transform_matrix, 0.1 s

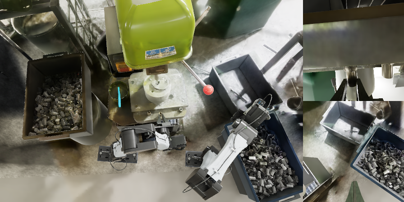R 191 -375 185, 46 -33 -82, -57 -82 0, 0. L 213 14 36, 93 19 -31, -17 98 9, 16. Camera -93 14 1183, 32 5 -95, 6 -100 -3
right matrix: 0.675 -0.574 0.463 0.191 -0.472 -0.819 -0.327 -0.375 0.567 0.002 -0.824 0.185; gripper: 0.000
left matrix: -0.318 -0.168 0.933 0.213 0.032 0.982 0.188 0.014 -0.948 0.090 -0.307 0.036; gripper: 0.016

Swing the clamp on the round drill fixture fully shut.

right matrix: 0.675 -0.574 0.463 0.191 -0.472 -0.819 -0.327 -0.375 0.567 0.003 -0.824 0.185
left matrix: -0.322 -0.172 0.931 0.216 0.026 0.981 0.191 0.009 -0.946 0.086 -0.311 0.035; gripper: 0.012
